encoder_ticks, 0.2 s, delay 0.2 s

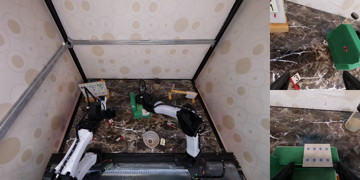R joints 42 115 77 -2 30 23, 446 -8 109, 82 8 -56, 10 -100 0, 74. L joints -9 52 36 -23 11 -16, 287 228 175, 74 -31 -60, -12 -93 34, 95. Camera -123 63 884, 64 -1 -77, -1 -100 1
2530,3355,2927,2022,2389,2304,74,1945,2635,2463,1788,2176,1865,95

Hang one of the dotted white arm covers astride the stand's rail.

2530,3355,2927,2022,2389,2304,46,1945,2635,2463,1788,2176,1865,95
